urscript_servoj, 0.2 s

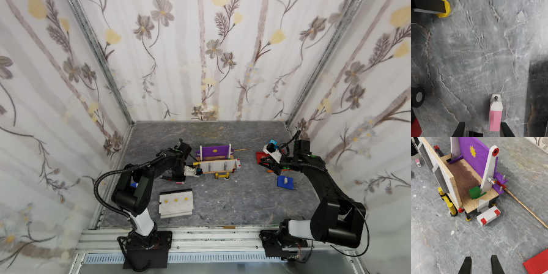R joints -12 77 55 -43 -51 -60, 307 -233 175, 40 71 -57, 87 -49 0, 18. L joints -24 99 64 -50 -1 65, 288 183 44, 6 0 -100, -100 0 -6, 32. Camera -127 63 893, 64 -2 -77, -1 -100 1
servoj([-0.2039, 1.3502, 0.9597, -0.7489, -0.8907, -1.0538]) # right
rq_move(206) # right
servoj([-0.4133, 1.7335, 1.1106, -0.8807, -0.0117, 1.1325]) # left
rq_move(170) # left

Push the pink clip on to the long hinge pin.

rq_move(208) # right
servoj([-0.4061, 1.7645, 1.0590, -0.8475, 0.0196, 1.1466]) # left
rq_move(172) # left
